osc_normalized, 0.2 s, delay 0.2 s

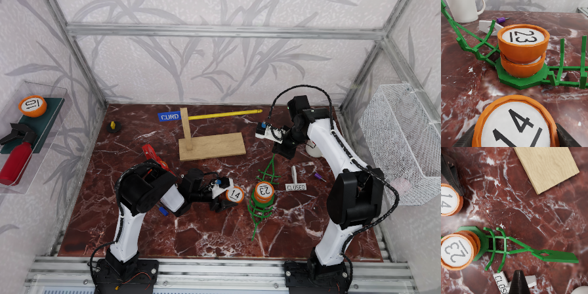R 376 -182 168, 16 35 -92, 94 -33 4, 0. L 267 -40 25, 14 -93 -33, -99 -15 -1, 68. Camera -146 6 945, 57 0 -82, 2 -100 1

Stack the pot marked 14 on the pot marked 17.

[0.108, -0.053, 0.004, 0.062, -0.023, -0.059, 1.00, -0.003, 0.063, 0.057, 0.006, 0.000, 0.027, -0.21]
